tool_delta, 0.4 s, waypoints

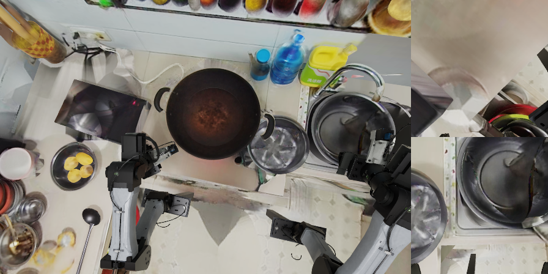R 380 728 73, 11 87 48, 98 -1 -20, 92. L -273 831 95, -4 96 27, 40 26 -88, 39. Camera 1042, -9 98 20, 100 10 0

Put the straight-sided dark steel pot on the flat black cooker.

R500500500500500500500 L642561454498514533501
